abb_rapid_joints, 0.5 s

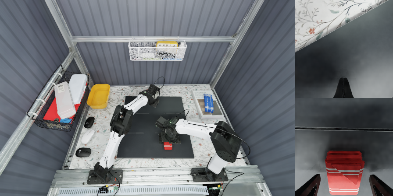R joints 49 99 62 -53 1 50, 189 -82 41, -1 -1 -100, 0 -100 1, 79. L joints -31 139 117 -37 -1 1, 510 -1 52, 45 -27 -85, -51 -86 0, 0. Camera -113 67 887, 63 -2 -78, -2 -100 1
T_ROB_R: MoveAbsJ [49.1,99.0,61.6,-52.7,0.7,49.8], vmax, fine, tool0;
T_ROB_R: g_MoveTo 79.3;
T_ROB_L: MoveAbsJ [-31.1,139.1,117.3,-36.8,-0.9,1.3], vmax, fine, tool0;
T_ROB_L: g_MoveTo 0.0;

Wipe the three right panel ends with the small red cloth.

T_ROB_R: MoveAbsJ [49.2,99.0,60.0,-50.5,0.6,50.5], vmax, fine, tool0;
T_ROB_R: g_MoveTo 72.2;
